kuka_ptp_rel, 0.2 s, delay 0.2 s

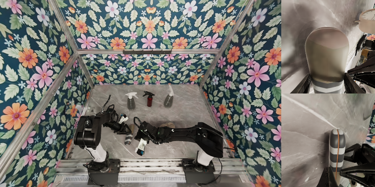R joints 65 101 53 0 -10 -99, 161 104 72, 12 67 -73, 15 72 68, 0. L joints -4 98 45 -47 49 12, 208 166 52, -18 -74 -65, -13 -64 76, 55. Camera -113 69 903, 64 0 -77, -1 -100 0

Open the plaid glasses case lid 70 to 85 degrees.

R: PTP_REL {A1 0.12, A2 -0.04, A3 -0.06, A4 0.09, A5 0.08, A6 0.09}
L: PTP_REL {A1 -0.12, A2 -0.23, A3 -0.13, A4 0.21, A5 -0.16, A6 -0.26}
L: GRIP(51.5)
